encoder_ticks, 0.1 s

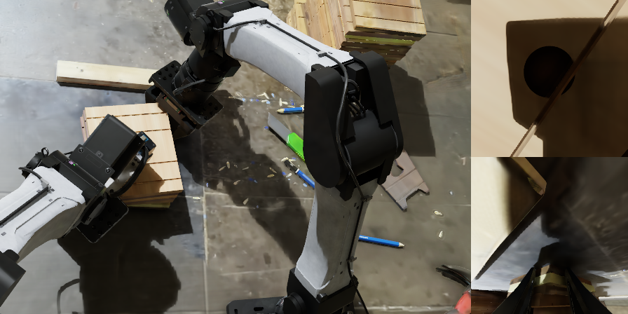R joints 21 118 81 -59 -17 69, 308 -60 14, -21 24 -95, -76 -65 0, 45. L joints -41 76 31 -24 3 8, 187 51 14, 22 -27 -94, -77 -63 0, 45. Camera -122 200 972, 35 -34 -87, -13 -94 31
2284,3393,2966,1376,1851,2828,45,1576,2918,2405,1770,2085,2142,45

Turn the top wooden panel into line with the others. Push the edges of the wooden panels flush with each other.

2294,3384,2950,1350,1837,2807,28,1574,2914,2410,1827,2077,2120,28
